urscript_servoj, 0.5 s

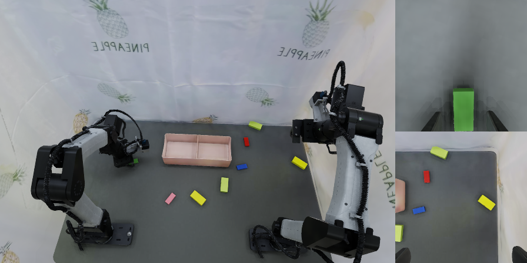R joints -13 78 98 -85 -5 -11, 274 -355 300, 44 0 -90, 0 -100 0, 94. L joints -1 96 54 -44 13 69, 284 266 21, 6 -23 -97, -94 -34 3, 42. Camera -117 -14 926, 52 1 -85, 4 -100 2
servoj([-0.2184, 1.3539, 1.7079, -1.4754, -0.0955, -0.1983]) # right
rq_move(0) # right
servoj([-0.0236, 1.6785, 0.9352, -0.7629, 0.2323, 1.1959]) # left
rq_move(142) # left

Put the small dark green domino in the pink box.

servoj([-0.0290, 1.6796, 0.9095, -0.7171, 0.2313, 1.1740]) # left
rq_move(144) # left
